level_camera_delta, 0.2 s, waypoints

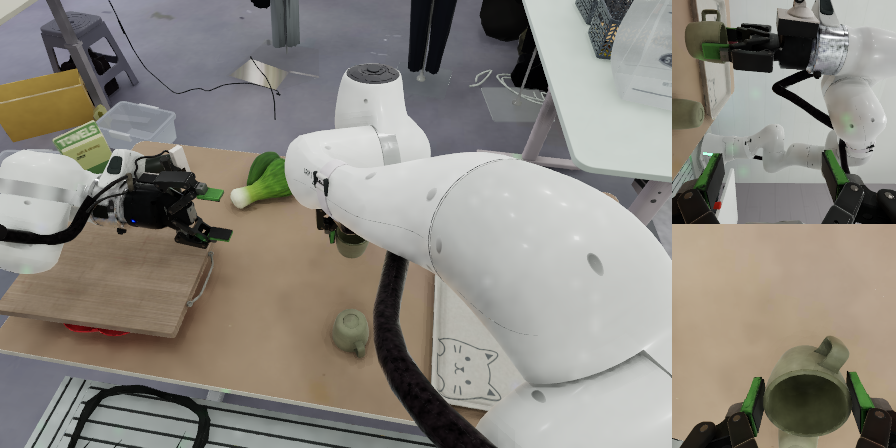R 31 641 529, -5 100 3, 99 5 14, 67. L -175 536 481, 98 0 -18, 1 -100 5, 81. Camera 744, 0 75 66, 100 0 0

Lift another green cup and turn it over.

R504465486514490519460 L500500500500500501500
